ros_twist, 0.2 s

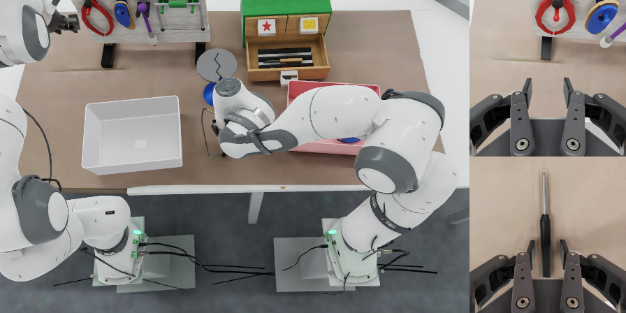R 306 11 19, -1 0 -100, -51 -86 0, 36. L 527 482 343, 49 4 -87, 8 -100 0, 44. Camera -192 -12 1110, 38 1 -92, 0 -100 -1

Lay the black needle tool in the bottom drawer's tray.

right_twist: {linear: {x: -0.001, y: -0.001, z: -0.001}, angular: {x: 0.00, y: 0.00, z: 0.00}}
right_gripper: {position: 0.000}
left_twist: {linear: {x: 0.000, y: 0.000, z: 0.000}, angular: {x: 0.00, y: 0.00, z: 0.00}}
left_gripper: {position: 0.044}
